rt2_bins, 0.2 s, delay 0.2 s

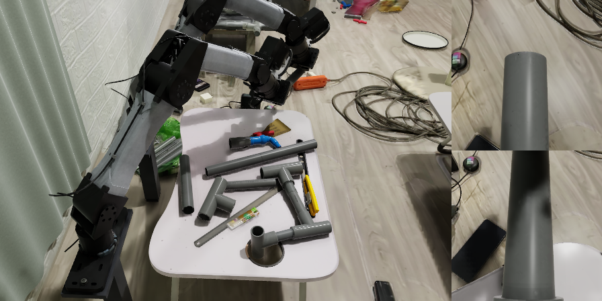R 389 298 75, 33 64 -70, 89 -46 1, 34. L 490 486 79, 30 57 -76, 88 -47 -1, 27. Camera 275 -654 653, -3 77 -64, 100 4 0

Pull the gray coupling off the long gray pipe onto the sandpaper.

0 128 128 128 127 128 128 255 130 129 128 127 130 127 255
